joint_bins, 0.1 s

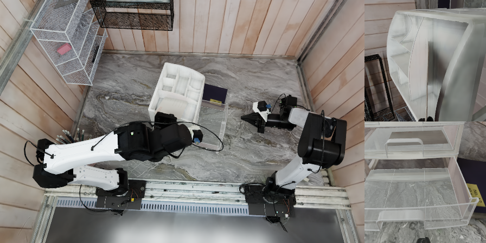R joints -11 98 48 -33 -73 -83, 300 -203 101, 22 93 -29, 97 -23 -1, 0. L joints -77 65 72 -63 -52 41, 185 96 294, 85 -16 -51, -50 11 -86, 1. Camera -166 42 934, 47 2 -88, 4 -100 0

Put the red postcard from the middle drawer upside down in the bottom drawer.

128 128 128 128 128 128 0 121 123 125 138 118 136 0
